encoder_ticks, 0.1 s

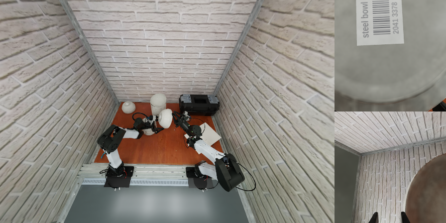R joints 25 68 30 62 -20 114, 312 -101 348, 65 66 37, 5 45 -89, 23. L joints -27 106 43 72 56 -8, 314 -13 210, 11 -99 9, -99 -11 1, 93. Camera -112 -50 877, 64 0 -77, 1 -100 1
2335,2827,2392,2754,1825,3344,23,1741,3251,2542,2864,2683,1959,93

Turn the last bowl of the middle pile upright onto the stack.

2357,2857,2388,2724,1825,3350,24,1743,3228,2572,2923,2683,1933,93
